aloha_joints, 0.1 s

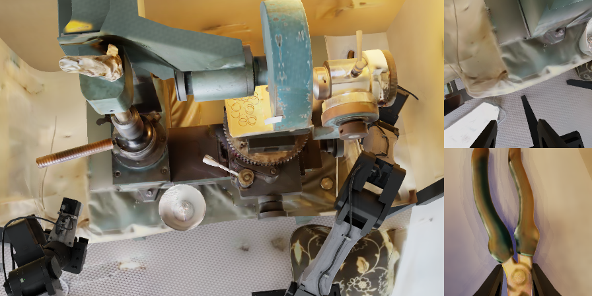R joints -31 136 88 -5 -13 -17, 497 -487 -34, 61 -10 -79, -19 -98 -2, 32. L joints 18 52 51 -69 15 36, 187 251 160, 38 -14 -91, -35 -94 0, 45. Camera 35 -55 1367, 26 -3 -97, -10 -99 0
[0.320, 0.909, 0.884, -1.199, 0.268, 0.629, 0.49, -0.543, 2.377, 1.535, -0.092, -0.228, -0.290, 0.35]

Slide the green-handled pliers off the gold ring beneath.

[0.320, 0.909, 0.884, -1.199, 0.268, 0.629, 0.48, -0.514, 2.426, 1.625, -0.051, -0.232, -0.273, 0.00]
